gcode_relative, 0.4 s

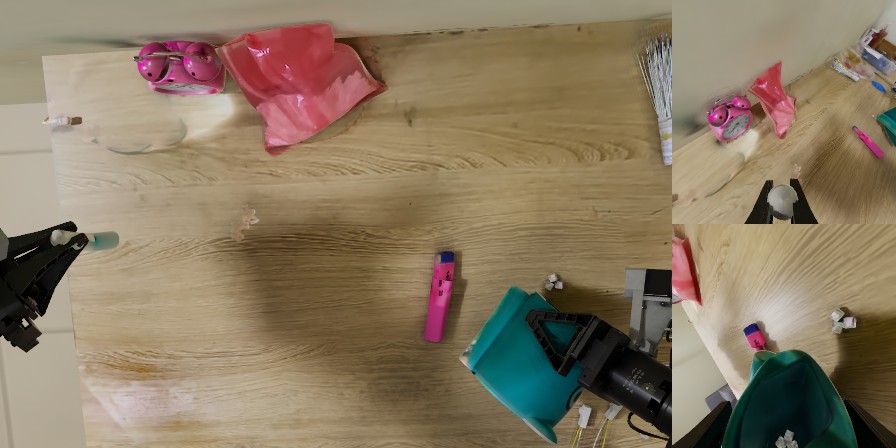R 320 -115 74, 13 68 -72, -29 -67 -68, 81. L 323 372 230, 70 -54 -47, -48 -84 26, 13. Camera 480 134 809, -14 2 -99, 24 -97 -5

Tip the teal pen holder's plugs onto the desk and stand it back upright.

T1 G91 G1 X3.3 Y-1.0 Z-9.5 A2.2 B4.7 C0.3 S74.0
T2 G91 G1 X0.0 Y0.0 Z0.0 A0.0 B0.0 C0.0 S0.0
